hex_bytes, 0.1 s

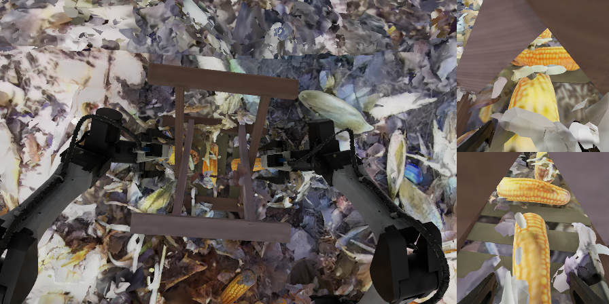R 160 806 39, -85 52 -5, -5 1 100, 74. L -83 802 60, 90 44 -4, -4 -2 -100, 82. Camera 823, 9 99 9, 100 -9 0

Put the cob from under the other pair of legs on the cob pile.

8018068017FC7F97FA36F7F87FA8028057F68051C3
